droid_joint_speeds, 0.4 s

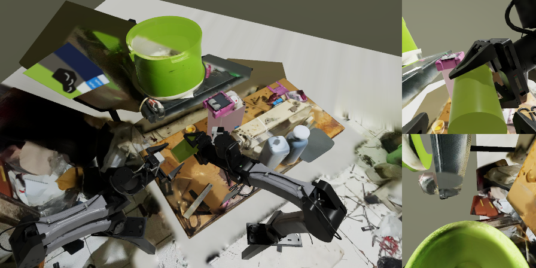R joints 50 75 48 11 -5 87, 264 34 249, 55 79 -29, -15 -24 -96, 75. L joints -50 36 13 31 -1 13, 202 89 261, 67 -74 10, -71 -67 -22, 92. Camera -190 -31 993, 55 3 -83, 5 -100 0

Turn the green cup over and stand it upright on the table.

[0.00, -0.01, 0.00, 0.01, 0.00, 0.00, 0.63, 0.40, -0.04, 0.77, -1.13, 0.08, 0.00, 0.00]
